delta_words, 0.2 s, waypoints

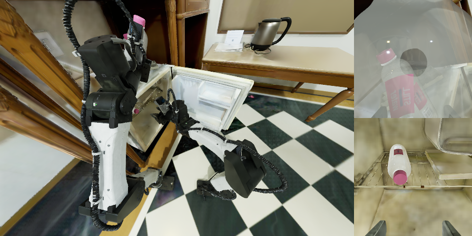R -151 402 413, -87 11 49, 49 -3 87, 56. L -153 116 405, -7 -8 99, 90 43 10, 57. Camera 722, -4 75 66, 100 6 0

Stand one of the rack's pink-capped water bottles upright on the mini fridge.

R left 22 down 23 near 4 tipnear 3 ccw 3 tipright 1 close 1 L left 35 up 12 near 19 tipaway 3 ccw 8 tipright 7 close 41
